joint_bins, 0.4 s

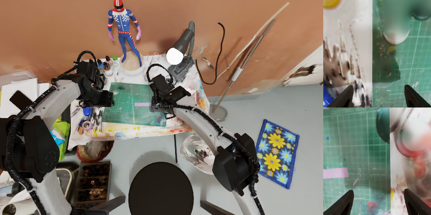R joints 37 144 127 -54 5 40, 459 18 35, 31 12 -94, -4 -99 -14, 74. L joints 0 129 100 -52 6 0, 469 294 27, 16 -11 -98, -1 -99 11, 74. Camera 156 14 712, 41 2 -91, 5 -100 0

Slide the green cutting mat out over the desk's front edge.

128 130 125 133 129 129 203 128 131 124 135 128 128 203
